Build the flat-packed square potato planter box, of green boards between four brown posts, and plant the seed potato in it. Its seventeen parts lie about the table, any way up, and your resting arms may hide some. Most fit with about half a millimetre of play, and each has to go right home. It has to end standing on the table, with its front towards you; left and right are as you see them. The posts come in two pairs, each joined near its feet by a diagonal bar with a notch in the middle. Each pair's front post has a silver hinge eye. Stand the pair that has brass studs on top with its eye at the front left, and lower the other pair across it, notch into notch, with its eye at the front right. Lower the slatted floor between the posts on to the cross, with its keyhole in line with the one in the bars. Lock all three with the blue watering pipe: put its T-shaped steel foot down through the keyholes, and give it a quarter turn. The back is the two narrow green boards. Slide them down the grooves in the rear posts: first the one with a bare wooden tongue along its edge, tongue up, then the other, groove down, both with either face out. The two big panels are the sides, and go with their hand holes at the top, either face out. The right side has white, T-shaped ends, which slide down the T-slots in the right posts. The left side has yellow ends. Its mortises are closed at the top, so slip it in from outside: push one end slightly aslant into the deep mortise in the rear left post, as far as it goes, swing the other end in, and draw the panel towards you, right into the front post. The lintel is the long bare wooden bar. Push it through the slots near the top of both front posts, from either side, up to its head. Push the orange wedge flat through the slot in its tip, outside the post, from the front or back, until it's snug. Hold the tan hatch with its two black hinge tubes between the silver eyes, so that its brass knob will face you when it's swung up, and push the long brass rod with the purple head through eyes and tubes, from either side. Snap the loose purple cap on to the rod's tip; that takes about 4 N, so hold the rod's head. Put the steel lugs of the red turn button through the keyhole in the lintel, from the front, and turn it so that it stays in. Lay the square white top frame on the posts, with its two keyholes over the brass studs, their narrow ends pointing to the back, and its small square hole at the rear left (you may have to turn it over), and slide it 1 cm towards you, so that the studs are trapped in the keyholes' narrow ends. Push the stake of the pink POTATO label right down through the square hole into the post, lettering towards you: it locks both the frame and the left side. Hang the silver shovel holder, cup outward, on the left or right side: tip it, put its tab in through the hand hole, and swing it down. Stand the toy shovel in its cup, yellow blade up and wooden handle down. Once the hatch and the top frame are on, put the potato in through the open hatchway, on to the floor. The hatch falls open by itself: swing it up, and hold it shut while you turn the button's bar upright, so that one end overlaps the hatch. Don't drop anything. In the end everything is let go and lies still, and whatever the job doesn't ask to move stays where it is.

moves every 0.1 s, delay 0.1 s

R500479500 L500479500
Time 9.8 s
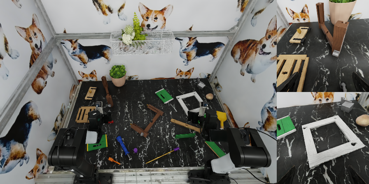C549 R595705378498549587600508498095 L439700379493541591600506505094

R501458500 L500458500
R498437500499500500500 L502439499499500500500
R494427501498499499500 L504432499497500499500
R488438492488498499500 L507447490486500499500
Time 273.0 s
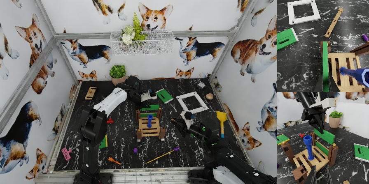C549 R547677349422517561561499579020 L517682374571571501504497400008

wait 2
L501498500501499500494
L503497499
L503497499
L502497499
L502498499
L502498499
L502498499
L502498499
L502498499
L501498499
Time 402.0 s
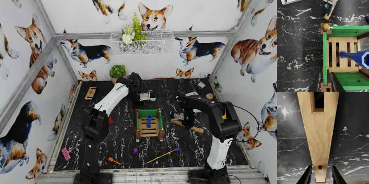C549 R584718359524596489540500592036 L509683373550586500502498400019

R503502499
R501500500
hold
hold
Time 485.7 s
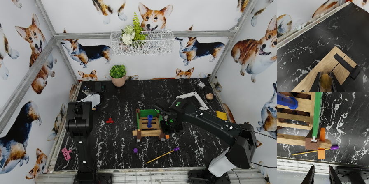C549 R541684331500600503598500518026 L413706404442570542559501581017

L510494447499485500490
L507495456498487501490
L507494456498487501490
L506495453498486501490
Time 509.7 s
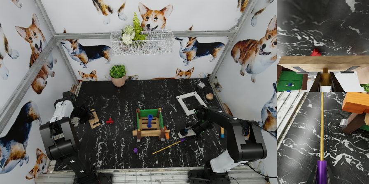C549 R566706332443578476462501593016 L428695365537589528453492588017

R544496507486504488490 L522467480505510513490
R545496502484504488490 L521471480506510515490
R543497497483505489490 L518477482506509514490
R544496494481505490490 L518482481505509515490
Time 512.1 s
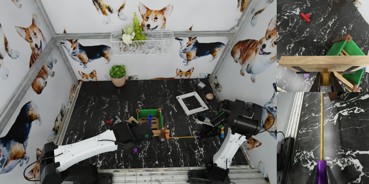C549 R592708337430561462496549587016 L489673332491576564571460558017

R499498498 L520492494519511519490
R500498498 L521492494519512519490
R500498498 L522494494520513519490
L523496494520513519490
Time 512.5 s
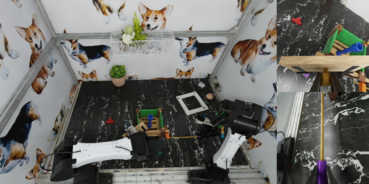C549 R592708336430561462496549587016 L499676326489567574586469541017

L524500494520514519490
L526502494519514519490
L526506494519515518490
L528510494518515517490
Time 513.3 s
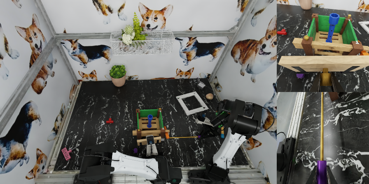C549 R592708336430560462495550587016 L515688318493548587599494512017

L509521500512507507490
L505517507510505505490
L501511512509503502490
L498508514509502501490
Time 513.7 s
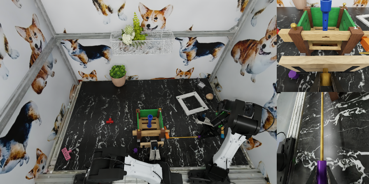C549 R592708336430560462495550587016 L518698317496544589600499505017

L498507515508501502490
L498505516508500502490
L497502516508500502490
L495499513508501502490
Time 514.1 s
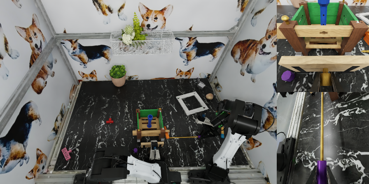C549 R592708336430560462495550587016 L519702319497544590600498504017

L494498512508501502490
L495498512508500502490
L495498513508500502490
L495499514508500502490
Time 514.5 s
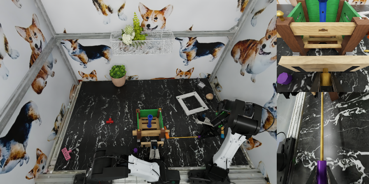C549 R592708336430560461495550587016 L520704320498544590600498503017

L493498513508500503490
L493496511508499503490
L494494509508499503490
L493493508508499503490
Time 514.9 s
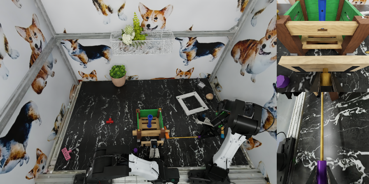C549 R592708336430560461495550586016 L520706322498544590600498503017

L493492508508499503490
L493492508508499502490
L494493507507499502490
L495495505505500502490
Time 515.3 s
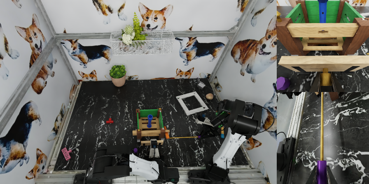C549 R592708336430560461495550586016 L519705323497541591600499503017

L497496503503500501490
L498498501
hold
hold
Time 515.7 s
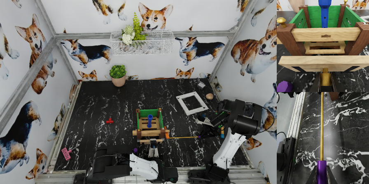C549 R592708336430560461495550586016 L518704324497538593600500503017

hold
hold
L501501501
L501501502
L501502503
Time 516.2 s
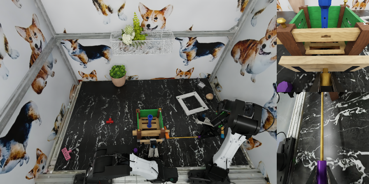C549 R592708336430560461495550586016 L518704324497537593600500503017

L501503504
L502503504
L502504504
L502503502
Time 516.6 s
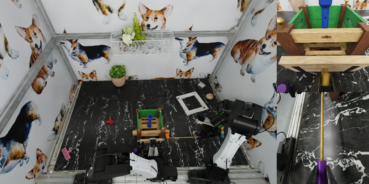C549 R592708336430560461495550586016 L518705325496537593600500504017

L502502500
L502501500
L501501500
hold
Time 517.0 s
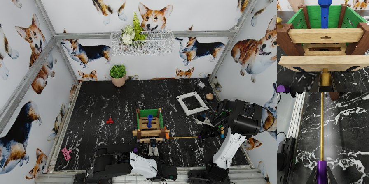C549 R592708336430560461495550586016 L518705326497537593600500504017

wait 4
L500502499
L500502498
L500502498
L500502499
L500502499
L500502498
L500502498
L500502499
L500502499
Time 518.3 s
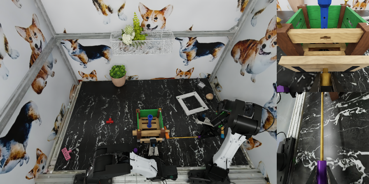C549 R592708336430560461495550586016 L518705326497537593600500504017

L500502499
hold
L500501501
L500501503
L499501504
L499502506
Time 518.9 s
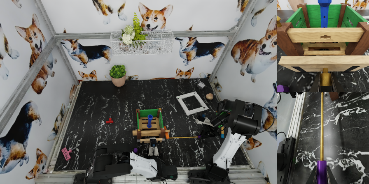C549 R592708336430560461495550586016 L518706326497538593600500503017

L500501507
L501500509
L500500510
L500500509
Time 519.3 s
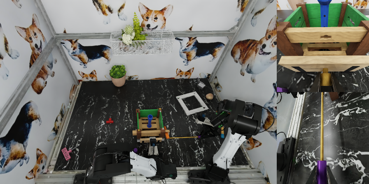C549 R592708336430560461495550586016 L518707327497538592600500503017

L500499507
L500498505
L500498504
L500497503
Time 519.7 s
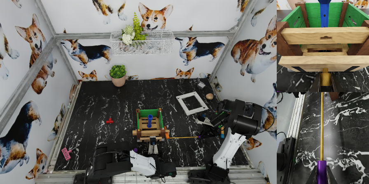C549 R592708336430560461495550586016 L518707328497538592600500503017

L500497503
L500497503
L500497503
L500497502
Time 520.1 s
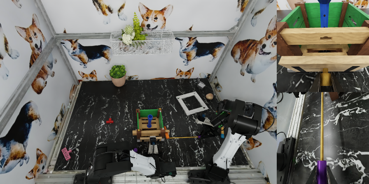C549 R592708336430560461495550586016 L518707329497538592600500503017

L500497501
L500497500
L500497500
L500497500
L500497500
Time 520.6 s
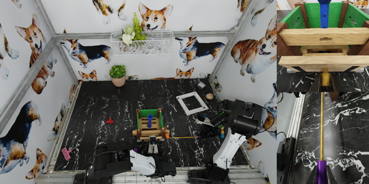C549 R592708336430560461495550586016 L518707329497538592600500503017

hold
hold
hold
hold
hold
L500499500
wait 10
L500499501
L500498501501500501490
hold
hold
hold
hold
R498506501
R496510501
R496513501
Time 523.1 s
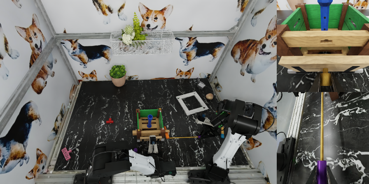C549 R592708336430560461495550587016 L518707329497538592600500503017

R496512501
R496512502
R495513502
R494514502
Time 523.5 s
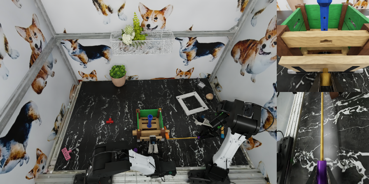C549 R592710336431562462495549587016 L518706329497538592600500503017

R494515502
R494515502498502501490
R495513501497502501490
R495510501497502501490
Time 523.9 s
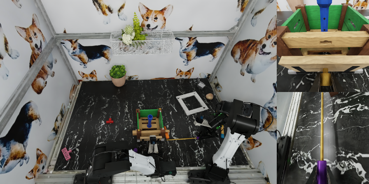C549 R591712336432563462495548588016 L518706329497537593600501503017

R496508501497502501490
R496507501497502501490
R496507501497502502490
R496507501497502502490
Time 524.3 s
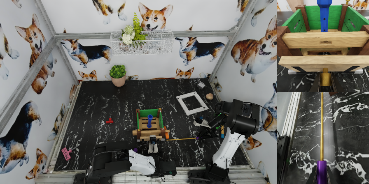C549 R591712336432563462495548588016 L518706329497537593600501503017

R496506501498502502490
R498503501
hold
hold
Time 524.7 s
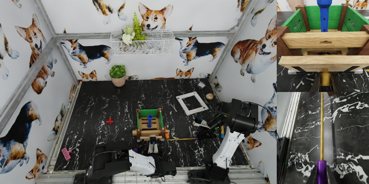C549 R590714336431561462496550587016 L518706329497537593600501503017

hold
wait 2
R497500500
R494500500
R493500499
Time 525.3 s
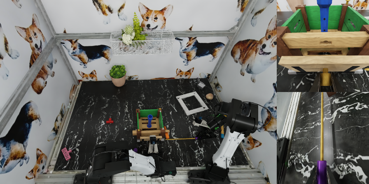C549 R589714336430561462496550587016 L518706329497537593600501503017

R494499500
R498499501
R499498501
R500498501
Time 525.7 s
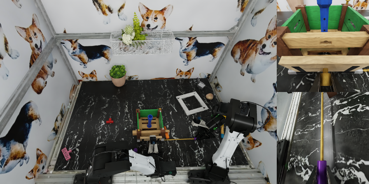C549 R588714336430560461495551586016 L518706329497537593600501503017

hold
hold
hold
hold
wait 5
